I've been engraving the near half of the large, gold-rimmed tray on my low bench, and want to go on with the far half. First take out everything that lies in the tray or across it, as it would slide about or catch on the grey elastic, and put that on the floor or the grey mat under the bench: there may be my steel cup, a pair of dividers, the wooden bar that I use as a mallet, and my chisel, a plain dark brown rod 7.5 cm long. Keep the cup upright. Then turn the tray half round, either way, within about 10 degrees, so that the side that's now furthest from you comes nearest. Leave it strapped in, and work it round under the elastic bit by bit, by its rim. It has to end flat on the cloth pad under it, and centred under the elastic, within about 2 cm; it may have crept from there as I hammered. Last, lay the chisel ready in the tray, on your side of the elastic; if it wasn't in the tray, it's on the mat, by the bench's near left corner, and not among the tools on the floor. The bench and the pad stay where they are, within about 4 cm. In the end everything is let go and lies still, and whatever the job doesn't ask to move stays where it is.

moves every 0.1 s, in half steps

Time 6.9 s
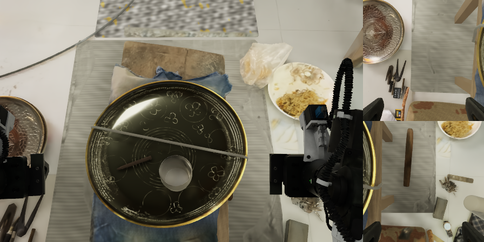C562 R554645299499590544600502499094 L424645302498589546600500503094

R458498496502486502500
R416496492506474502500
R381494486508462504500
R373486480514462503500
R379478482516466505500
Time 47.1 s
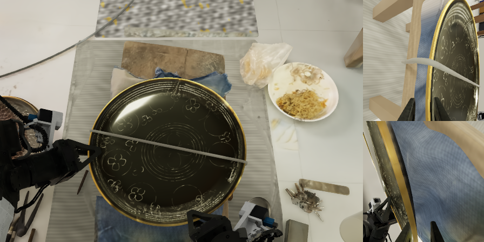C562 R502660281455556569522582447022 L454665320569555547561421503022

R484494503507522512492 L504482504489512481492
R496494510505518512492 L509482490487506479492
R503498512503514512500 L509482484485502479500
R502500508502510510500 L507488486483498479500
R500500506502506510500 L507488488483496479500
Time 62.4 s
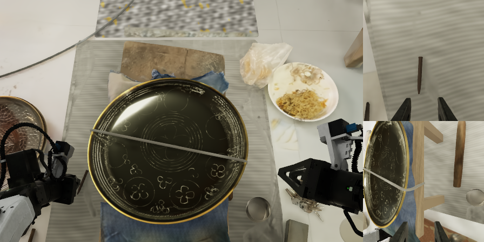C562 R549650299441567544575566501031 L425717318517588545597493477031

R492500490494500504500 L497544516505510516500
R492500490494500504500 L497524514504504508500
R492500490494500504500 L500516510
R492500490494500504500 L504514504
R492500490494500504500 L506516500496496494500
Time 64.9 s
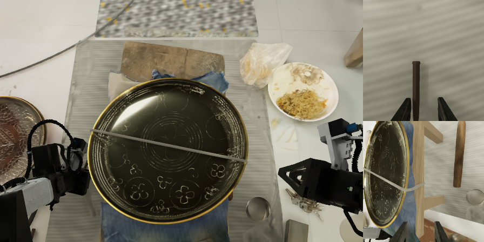C562 R549650299441567545575566501031 L427734329516589544597495475031

R494502490494500504500 L489512531508498508500
R494502490494500504500 L491512518504498506468
R492502490494500504500 L493512510500498506468
R492502490494500504500 L494512502498498504487
R494502490494500504500 L496510500496498504494
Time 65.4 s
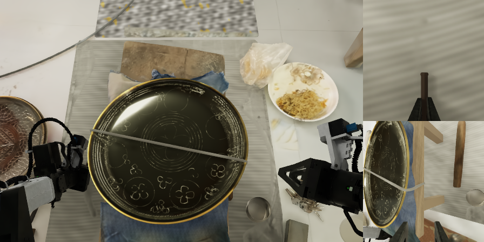C562 R549650299441567545575566501031 L426735333514587547597497475007

R494502490494500504500 L496510500496498504494
R494502490494500504500 L496510500496498504494
R492502490494500504500 L496486498
R494502490494500504500 L496464496
R494502490494500504500 L495428488
R494500490494500504500 L491392480
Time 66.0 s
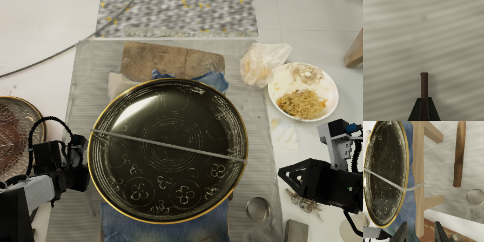C562 R549650299440567544575566501031 L426733331514589544597497476007

R494500490494500504500 L489396487
R494500490494500504500 L490420498506500504494
R494500490494500504500 L492458498
R494500490494500504500 L494478494
R494500490494500504500 L492474498
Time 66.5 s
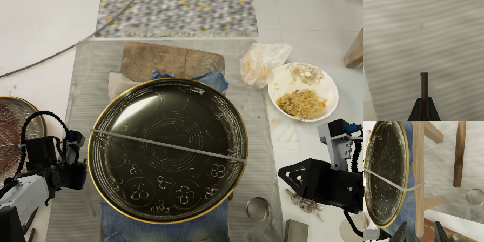C562 R549650299440567544575566501031 L427725330514589544597497476007

R494500490494500504500 L492472502
R494500490494500504500 L490472506506500504494
R494500490494500504500 L490474508506500504494
R494500490494500504500 L490482508506500504494
R494500490494500504500 L492492504
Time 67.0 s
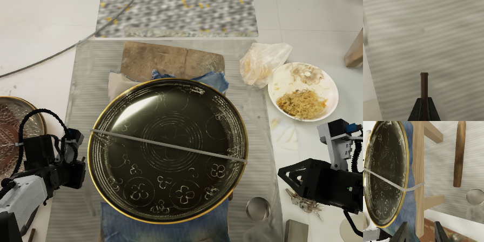C562 R549650299440567544575566501031 L426721330513588545597498476007

R494500490494500504500 L494498500
R494500490494500504500 L496500500
R494500490494500504500
R494500490494500504500
R494500490494500504500
R494500490494500504500 L507462474490504496494
R494500490494500504500 L513426445480506493494
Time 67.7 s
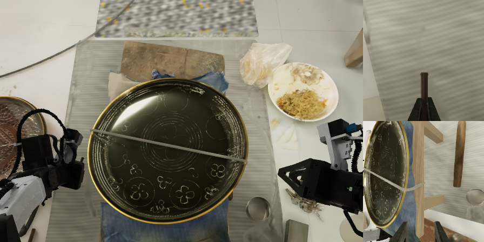C562 R549650299440567544575566501031 L426719329513589544597498475007

R494500490494500504500 L513384443482508493494
R494500490494500504500 L514366449488508493494
R494500490494500504500 L516372449486510491494
R494500490494500504500 L521384445483510489494
R494500490494500504500 L523386445483510487494
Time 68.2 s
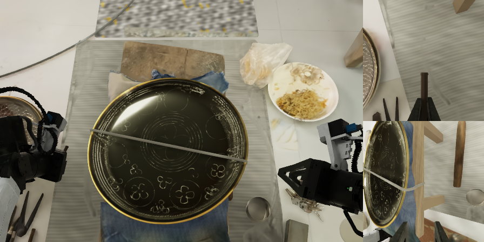C562 R549650299440567544575566501031 L424688325513588545596500472007

R492500490494500504500 L525384445483510487494
R494500490494500504500 L523378447485508487494
R494500490494500504500 L525376449485506487494
R494500490494500504500 L542384450489504489494
R494500490494500504500 L556392453492502490494
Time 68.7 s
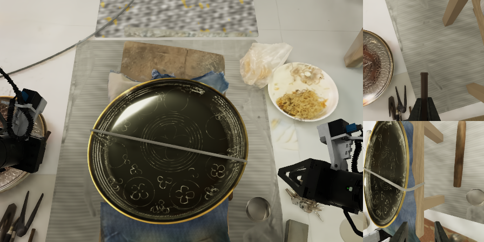C562 R549650299440567544575566501031 L425659321513587547596501471007

R494500490494500504500 L588420456494500490494
R494500490494500504500 L612436462496496492494
R494500490494500504500 L630468462496494492494
R494502490494500504500 L630486466498490494494
R494500490494500504500 L628504464498488494494
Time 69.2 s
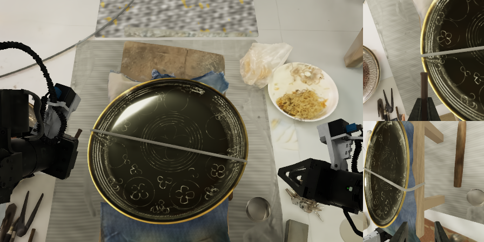C562 R549650299440567544575566501031 L449645314518585550593501464007

R494502490494500504500 L626520466496486494494
R493502488494500504500 L627524472496486494494
R493502488494500502500 L631520481500488496494
R493502488494500502500 L626524490504492494494
R493502488494500502500 L620530496506496494494
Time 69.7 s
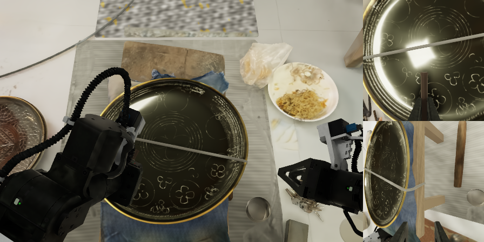C562 R549650299440567544575567501031 L477646304523584549591500458007

R493502488494500502500 L583558510502494496494
R493502488494500502500 L555578517502496496494
R493502488494500502500 L529586519498494500494
R493502488494500504500 L515572513
R493502488494500504500 L510540509504494498494
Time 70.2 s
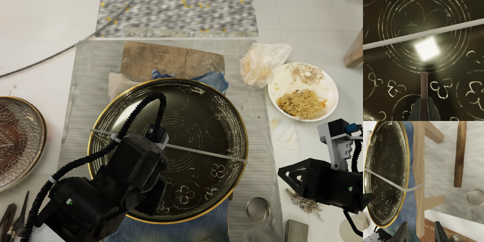C562 R549650299440567544575567501031 L483660303521587545590500457007

R493502488494500504500 L508528506502496498494
R494502490494500504500 L510516507
R494502490494500502500 L510516505
R494502490494500504500 L510514504
R494502490494500504500 L508514504
R494502490494500502500 L508514504
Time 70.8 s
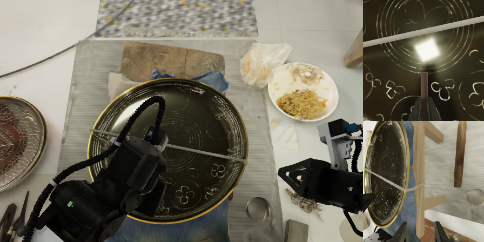C562 R549650299440567544575567501031 L483662303521586546591500458007

R494502490494500504500 L508514504
R493502488494500504500 L508510504
R494502490494500504500 L508506504
R494500490494500502500 L506504504
R494500490494500502500 L502506502
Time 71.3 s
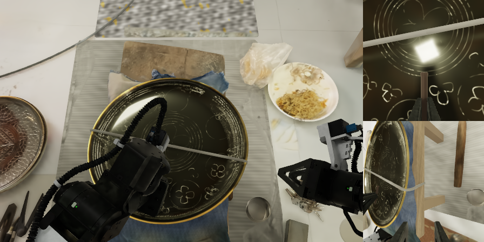C562 R549650299440567544575567500031 L484662303522586547591499459007

R494500490494500502500 L500506502
R494500490494500502500 L500506500
R494500490494500502500 L500504500
R494500490494500502500
R494500490494500502500
R494500490494500502500
R494500490494500502500
R494500490494500502500
R496500490494500502500
R496500490494500502500
R496500490494500502500 L500502500500500500526
R496500490494500502500 L500502500500500500526
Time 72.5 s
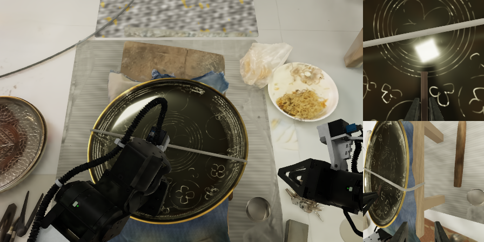C562 R549650299440567544575567500031 L484663304521586547591499459021

R496500490494500504500 L500502500500500500519
R494500490494500504500
R494500490494500504500
R494498490494500504500
R494500490494500504500 L491458488
R494500490494500504500 L481414477
R494500490494500504500 L454392454
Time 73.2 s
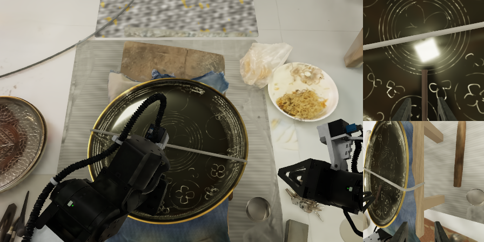C562 R549651299440567544575566500031 L484656303522585548591499459031

R494498490494500504500 L425394432
R494500490494500504500 L397420407494500504500
R492500490494500504500 L383422398494502504500
R492500490494500504500 L418440420496504502500
R494500490494500504500 L455468440494508500500
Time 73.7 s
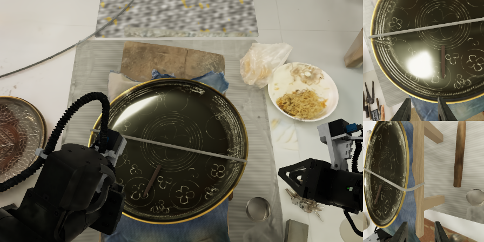C562 R549650299440567544575566501031 L468641293520584551593501463031

R494500490494500504500 L484492461492510500500
R494500490494500504500 L493498476492508500500
R492500490494500504500 L495494482496506498500
R494500490494500504500 L495492484496504498500
R494500490494500504500 L497490488
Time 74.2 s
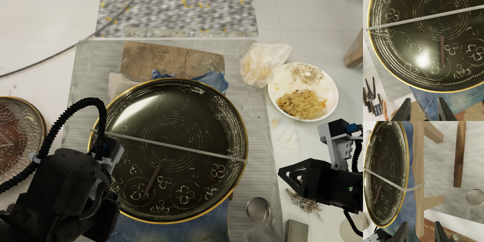C562 R549650299440567545575566501031 L467641290520586547592500460031

R494500490494500504500 L498490490
R493502488494500504500 L500496494
R493502488494500504500
R491502488494500504500
R491502488494500504500
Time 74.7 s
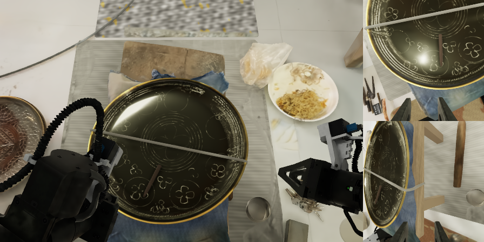C562 R549650299440567545575566501031 L467641289521586546591500459031

R491502488494500504500
R493502488494500504500
R491502488494500504500
R491502488494500504500
R492502490494500504500
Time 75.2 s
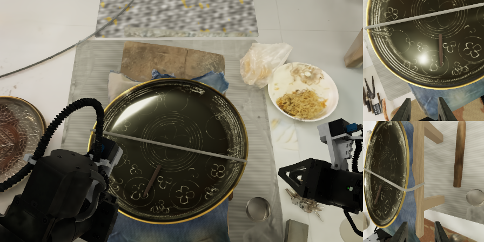C562 R549650299440567545575566501031 L467641289521586546591500459031

R492502490494500504500
R494502490494500504500
R494502490494500504500
R494502490494500504500
R492502490494500504500
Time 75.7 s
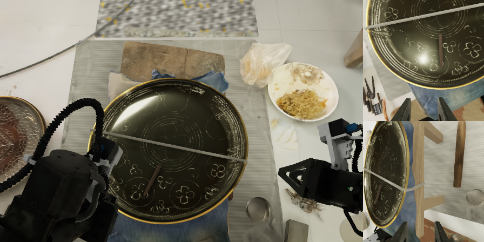C562 R549650299440567545575566501031 L467640289521586546591500459031

R494502490494500504500
R494502490494500504500
R494502490494500504500
R494502490494500504500
R494502490494500504500
R494502490494500504500
R494500490494500504500
done
